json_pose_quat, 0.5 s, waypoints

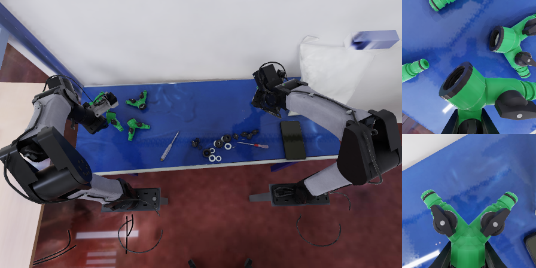R 350 -209 73, 39 -15 -91, -44 -90 -4, 33. L 279 417 78, 14 -12 -98, -71 -70 -2, 22. Camera -19 53 802, 32 -1 -95, -3 -100 0
{"right": {"position": [0.350, -0.209, 0.073], "rotation": [0.031, 0.951, -0.223, 0.210], "gripper": 0.033}, "left": {"position": [0.279, 0.417, 0.078], "rotation": [0.026, 0.918, -0.385, 0.088], "gripper": 0.022}}

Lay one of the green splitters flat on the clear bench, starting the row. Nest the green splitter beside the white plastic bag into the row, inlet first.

{"right": {"position": [0.342, -0.157, 0.064], "rotation": [0.098, 0.875, -0.434, 0.191], "gripper": 0.000}, "left": {"position": [0.287, 0.344, 0.105], "rotation": [0.008, 0.985, -0.150, 0.088], "gripper": 0.000}}
